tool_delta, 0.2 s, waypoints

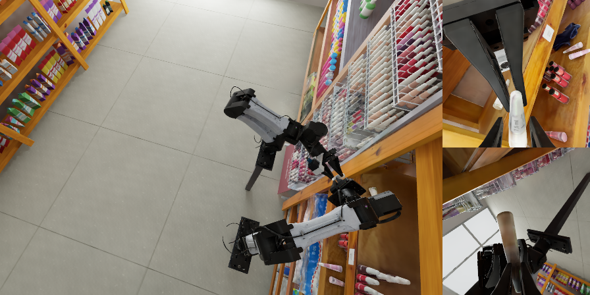R 422 766 191, 14 69 71, -58 64 -50, 11. L 435 785 219, 51 5 -86, -50 83 -25, 31. Camera 1019, 0 92 39, 100 0 0

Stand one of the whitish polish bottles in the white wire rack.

R500500500500500500489 L501499504501500499499
